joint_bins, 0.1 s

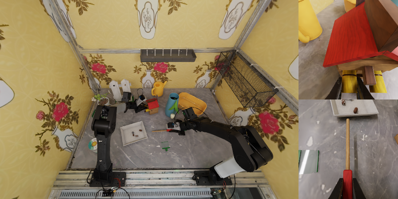R joints 21 93 47 -19 -38 -67, 277 -87 61, 9 69 -71, 98 6 18, 13. L joints -9 129 85 -7 51 44, 491 96 54, 27 -83 -49, -95 -31 0, 21. Camera -59 61 802, 64 0 -77, -1 -100 -1

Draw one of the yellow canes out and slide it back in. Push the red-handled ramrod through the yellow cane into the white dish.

128 128 128 128 128 128 0 128 127 127 130 127 126 101
